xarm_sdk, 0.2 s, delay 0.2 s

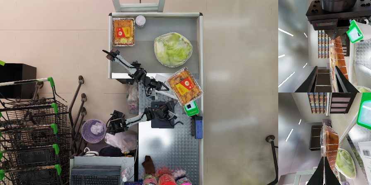R 403 123 261, 63 78 -9, -7 -6 -100, 2. L 307 181 287, 100 -3 0, 0 0 -100, 41. Camera 159 61 1976, -3 2 -100, 94 35 -2
right.set_servo_cartesian([402.6, 123.0, 261.3, -95.1, 1.0, -39.0])
right.set_gripper_position(19)
left.set_servo_cartesian([306.8, 180.6, 287.0, -90.3, 0.1, -91.5])
left.set_gripper_position(371)

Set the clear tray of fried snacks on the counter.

right.set_servo_cartesian([404.0, 110.5, 289.1, -90.3, 0.1, -39.1])
right.set_gripper_position(0)
left.set_servo_cartesian([259.3, 216.6, 265.2, -95.8, 0.3, -85.7])
left.set_gripper_position(382)
